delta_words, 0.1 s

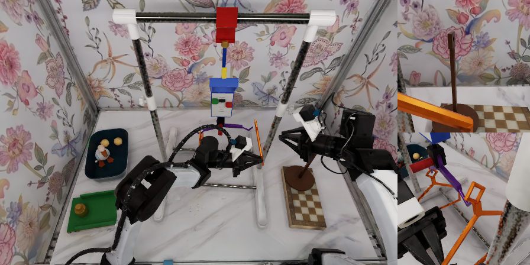R 253 560 444, -72 39 58, 63 1 77, 17. L 199 684 443, 100 -1 -1, -1 0 -100, 7. Camera 887, 0 77 64, 100 0 0

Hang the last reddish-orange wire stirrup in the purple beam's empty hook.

R right 0 close 1 L left 2 down 10 near 1 tipnear 1 tipleft 1 close 7
